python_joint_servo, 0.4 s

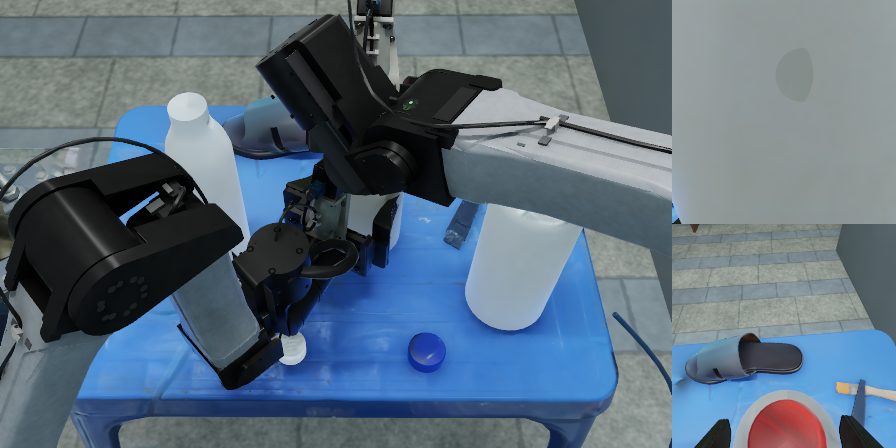R joints 53 103 86 -29 47 38, 376 -18 239, 86 -6 -50, -7 -100 -1, 65. L joints -48 128 41 87 -19 0, 370 -14 100, 88 -48 0, -48 -88 1, 81. Camera -123 4 722, 58 2 -81, 1 -100 -1
right.servo_j([0.921, 1.792, 1.497, -0.514, 0.814, 0.657])
right.gripper.move(0.065)
left.servo_j([-0.833, 2.232, 0.719, 1.514, -0.328, -0.008])
left.gripper.move(0.081)

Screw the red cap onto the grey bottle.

right.servo_j([0.919, 1.795, 1.502, -0.516, 0.812, 0.661])
right.gripper.move(0.047)
left.gripper.move(0.041)
